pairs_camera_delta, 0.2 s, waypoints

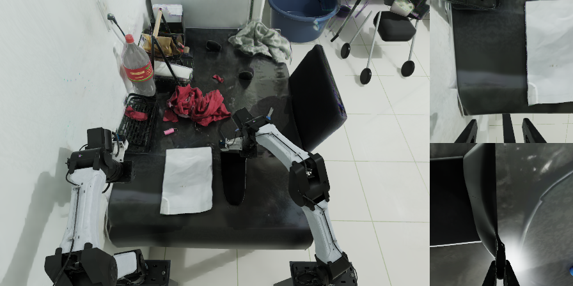R 127 38 1056, -3 37 93, 6 -93 37, 9. L -296 107 847, 3 26 97, 100 0 -3, 49. Camera 976, -1 -54 -84

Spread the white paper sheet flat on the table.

R: position x=+1 y=+5 z=+22 rotation rx=-2.0 ry=+1.3 rz=+2.1 grip=-9 | L: position x=+0 y=+0 z=+0 grip=+1
